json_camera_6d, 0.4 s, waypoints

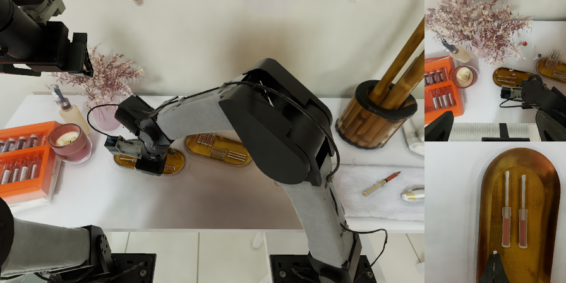R -172 64 652, -34 42 84, 14 -87 48, 2. L -267 -127 421, -1 18 98, 100 1 1, 92. Camera 573, 1 -62 -78
{"right": {"position": [-0.172, 0.064, 0.652], "rotation": [-0.931, -0.280, -0.235, 0.138, -0.865, 0.482], "gripper": 0.002}, "left": {"position": [-0.267, -0.127, 0.421], "rotation": [0.011, -0.983, 0.184, 1.000, 0.013, 0.011], "gripper": 0.092}}

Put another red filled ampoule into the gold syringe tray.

{"right": {"position": [-0.173, 0.062, 0.653], "rotation": [-0.930, -0.281, -0.237, 0.141, -0.869, 0.475], "gripper": 0.008}, "left": {"position": [-0.267, -0.127, 0.421], "rotation": [0.011, -0.983, 0.183, 1.000, 0.013, 0.011], "gripper": 0.092}}
